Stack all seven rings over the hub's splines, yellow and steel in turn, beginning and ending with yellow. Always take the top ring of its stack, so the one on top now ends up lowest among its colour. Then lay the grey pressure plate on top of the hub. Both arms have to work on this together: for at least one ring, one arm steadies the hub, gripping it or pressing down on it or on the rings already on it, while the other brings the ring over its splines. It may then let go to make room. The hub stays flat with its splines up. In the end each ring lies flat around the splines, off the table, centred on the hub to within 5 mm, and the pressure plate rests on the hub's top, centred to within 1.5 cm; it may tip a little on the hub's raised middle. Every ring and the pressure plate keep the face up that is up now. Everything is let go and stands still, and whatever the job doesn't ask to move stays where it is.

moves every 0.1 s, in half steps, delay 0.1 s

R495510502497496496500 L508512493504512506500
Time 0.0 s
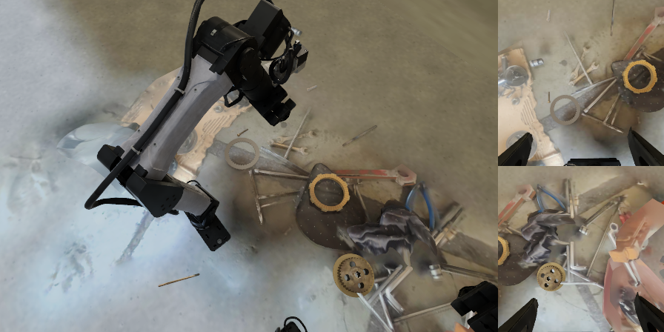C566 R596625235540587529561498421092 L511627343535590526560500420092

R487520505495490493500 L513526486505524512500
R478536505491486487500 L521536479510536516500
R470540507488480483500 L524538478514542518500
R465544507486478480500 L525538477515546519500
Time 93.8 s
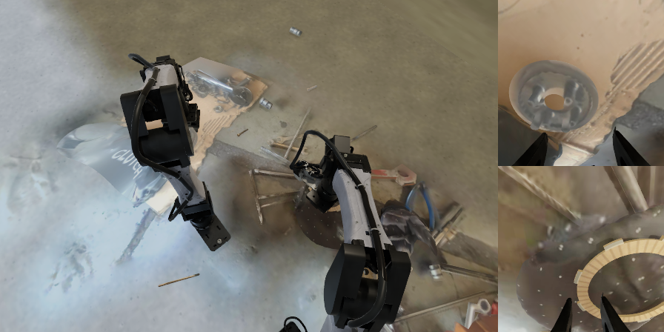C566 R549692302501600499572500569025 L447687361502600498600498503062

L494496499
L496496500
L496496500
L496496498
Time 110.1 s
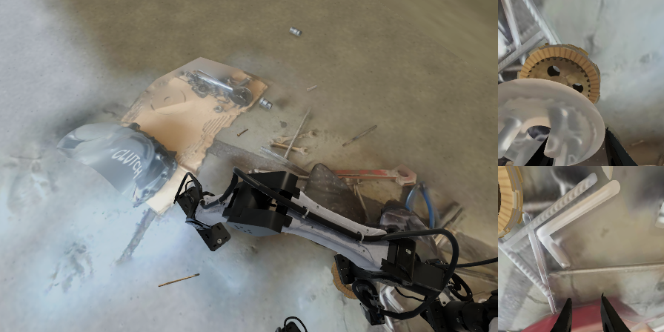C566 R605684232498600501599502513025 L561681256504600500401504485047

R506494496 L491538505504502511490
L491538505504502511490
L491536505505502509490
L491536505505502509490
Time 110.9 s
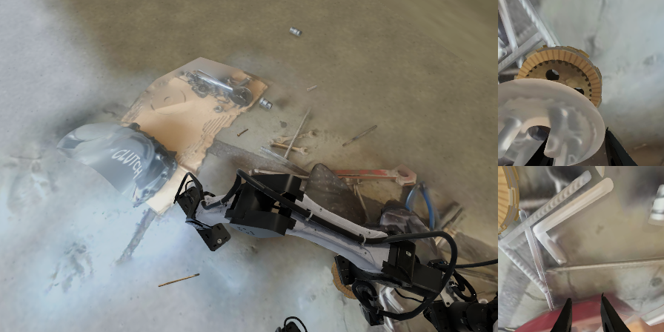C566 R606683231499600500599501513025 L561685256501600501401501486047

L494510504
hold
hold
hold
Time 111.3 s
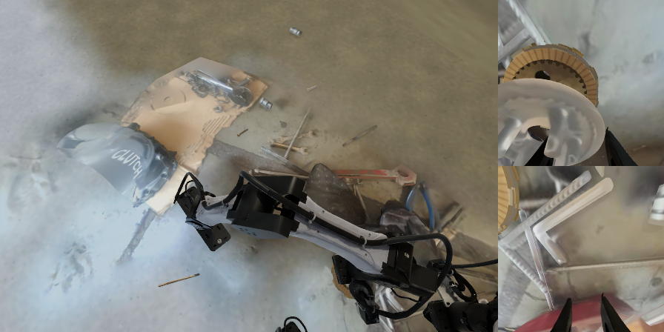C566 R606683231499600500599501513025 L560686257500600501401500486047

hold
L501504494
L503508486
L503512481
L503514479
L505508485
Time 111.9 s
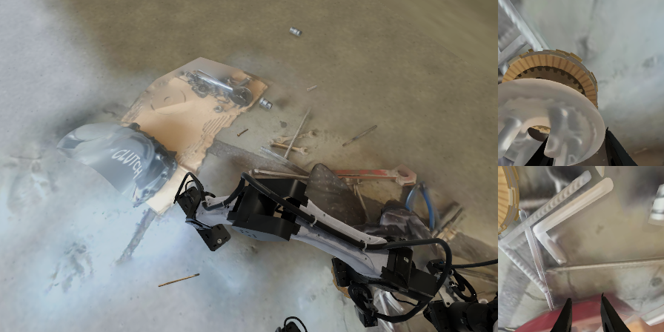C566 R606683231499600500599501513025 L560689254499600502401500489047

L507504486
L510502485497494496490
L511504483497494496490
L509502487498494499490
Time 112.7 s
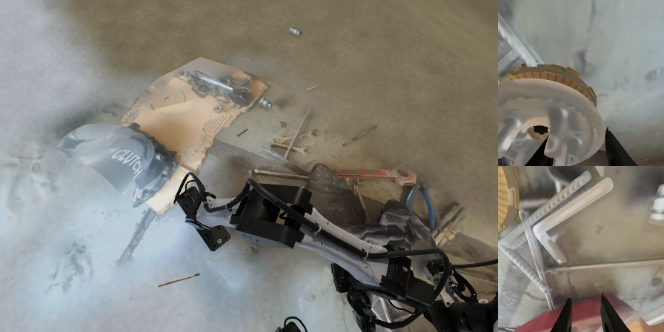C566 R606683231499600500599501513025 L560691252500600502401500489047

L504500495498494499490
hold
hold
hold
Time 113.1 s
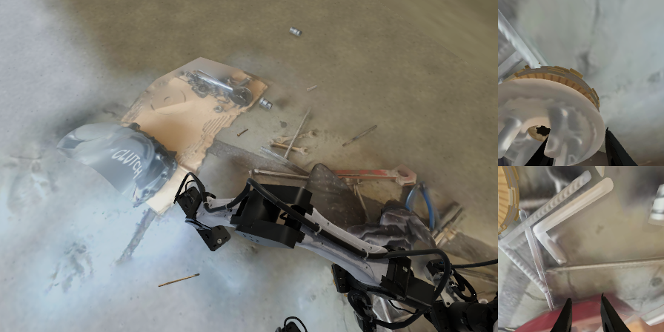C566 R606683231499600500599501513025 L561692252500600502401501488047

hold
hold
hold
hold
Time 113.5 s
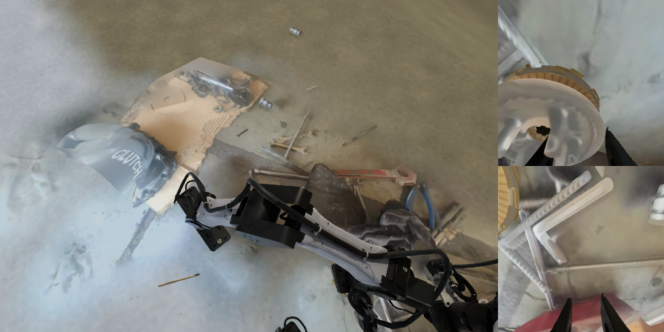C566 R606683231499600500599501513025 L561692252500600502401500486047

hold
hold
hold
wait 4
L501498498498500499514
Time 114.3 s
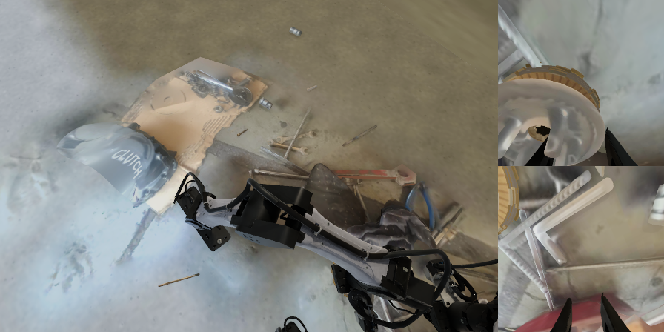C566 R606683231499600500599501513025 L561692252500600502401500486048

L501498498498500499514
L501498498500500500511
hold
hold
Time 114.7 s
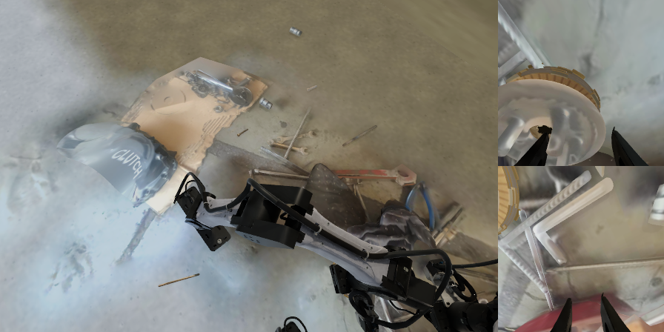C566 R606683231499600500599501513025 L561691251501600501401501486060

L496504503
L499498502
L503490499
L505480498
L505474498
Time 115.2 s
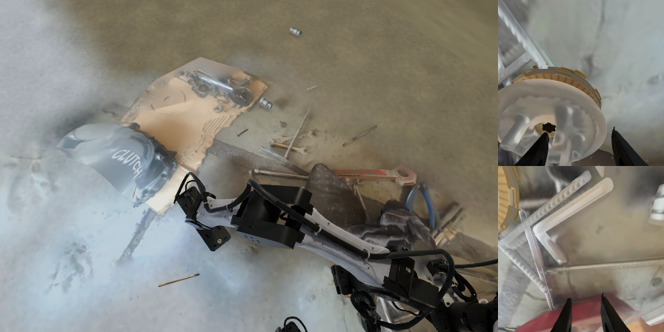C566 R606683231499600500599501513025 L562689251501600501401501486060

L502468501
L502462501
L501458507
L502456514499496497500
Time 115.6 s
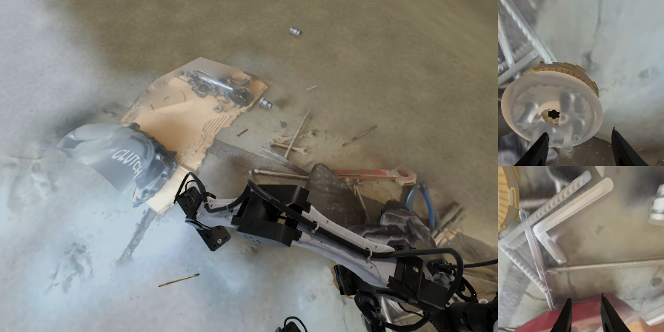C566 R606683231499600500599501513025 L562683251499600502401500486060

L499464533499492497500
L497466552499486497500
L495466573498480495500
L489466590498476495500
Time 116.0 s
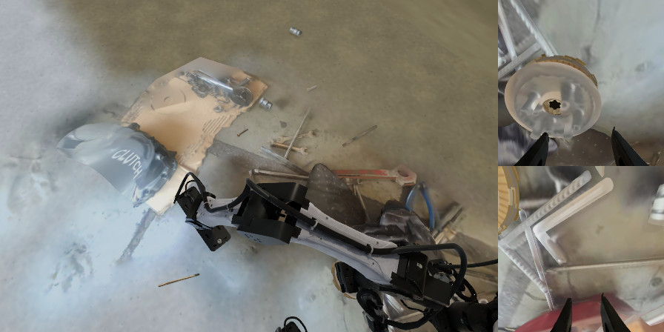C566 R606683231499600500599501513025 L561681258498600502402499481060

L483472594499476497500
L485480590499476497500
L485486586499476497500
L484486579499478497500
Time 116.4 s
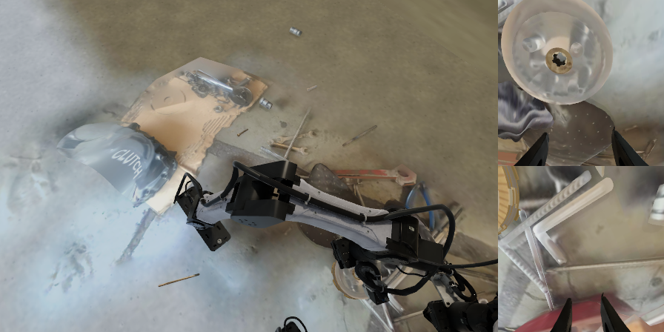C566 R606683231499600500599501513025 L560680271498600502405498469060

L485484562499484497500
L485484553500486496500
L486486547500488496500
L487486545499488497500
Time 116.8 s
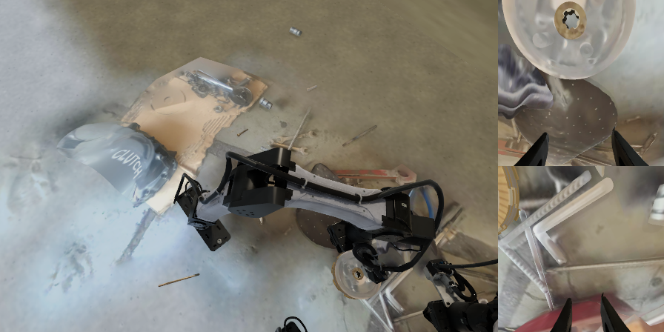C566 R606683231499600500599501513025 L559680277498600502407498463060

L489486541499490497500
L488488534500492496500
L485488531500494496500
L486486529500494496500
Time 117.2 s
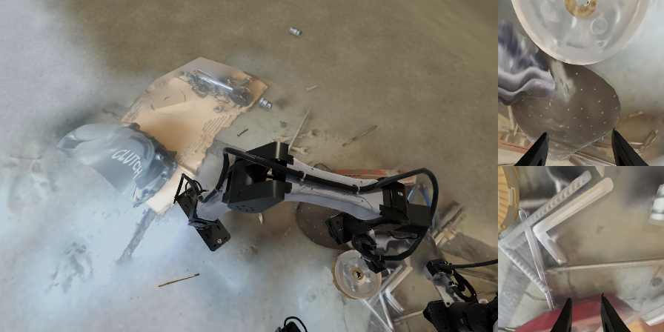C566 R606683231499600500599501513025 L558680281497600502409498459060

L487486531499492497500
L489486532499492497500
L489488528499494497500
L488488521
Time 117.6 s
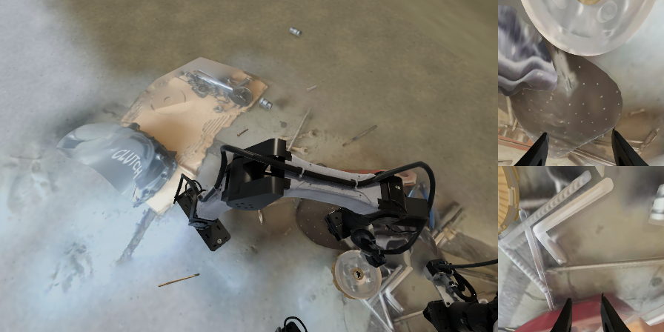C566 R606683231499600500599501513025 L558679284498600501410498457060

L488488516
L487486514
L487486514
L492488512
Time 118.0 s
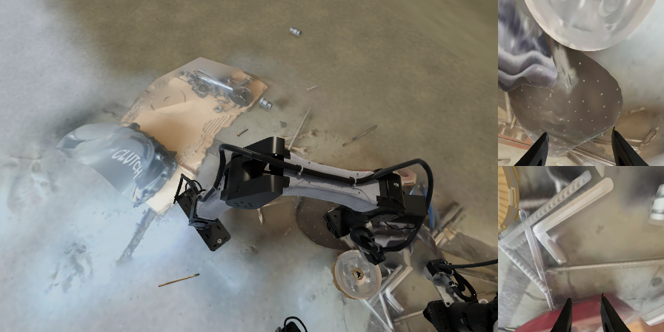C566 R606683231499600500599501513025 L557679285498600501410499456060

L496494507
hold
hold
hold
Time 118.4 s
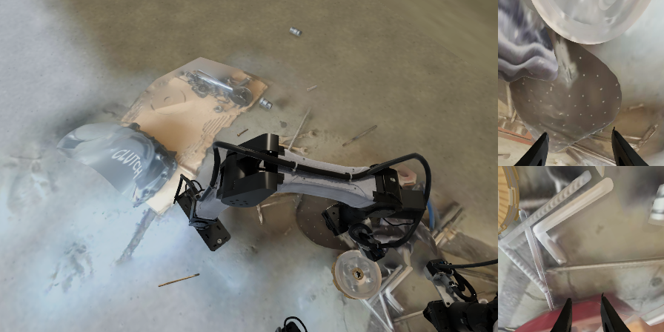C566 R606683231499600500599501513025 L557678286499600501411499455060

hold
hold
hold
hold
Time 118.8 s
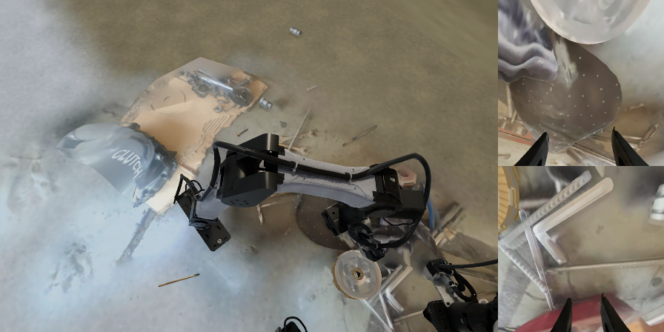C566 R606683231499600500599501513025 L557678286499600501410499455060

hold
hold
hold
hold
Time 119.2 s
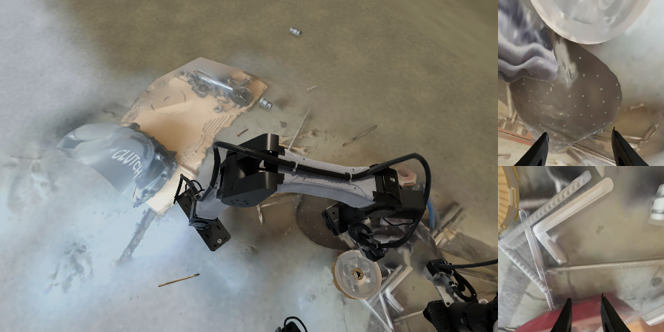C566 R606683231499600500599501513025 L557678286499600501410499455060

hold
hold
hold
hold
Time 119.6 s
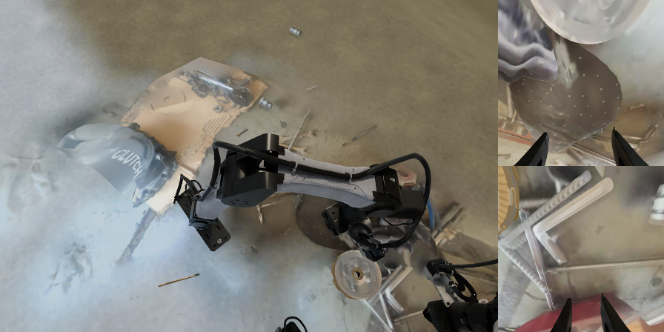C566 R606683231499600500599501513025 L557678286499600501410499455060

done
